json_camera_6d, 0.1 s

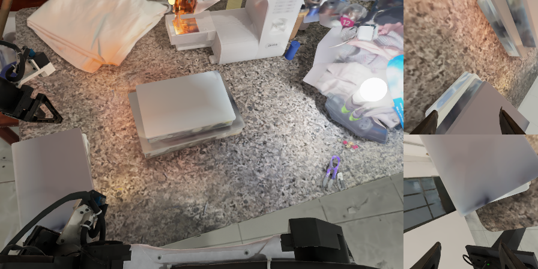R -272 200 504, -64 4 76, 66 53 53, 64. L -346 -41 640, 46 37 80, 82 16 -55, 66. Camera 703, 9 -45 -89
{"right": {"position": [-0.272, 0.200, 0.504], "rotation": [0.384, -0.845, 0.373, 0.662, 0.533, 0.527], "gripper": 0.064}, "left": {"position": [-0.346, -0.041, 0.640], "rotation": [0.333, -0.914, 0.234, 0.820, 0.159, -0.549], "gripper": 0.066}}

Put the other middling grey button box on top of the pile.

{"right": {"position": [-0.273, 0.180, 0.517], "rotation": [0.475, -0.833, 0.285, 0.641, 0.549, 0.536], "gripper": 0.063}, "left": {"position": [-0.347, -0.038, 0.624], "rotation": [0.329, -0.919, 0.217, 0.809, 0.155, -0.567], "gripper": 0.065}}
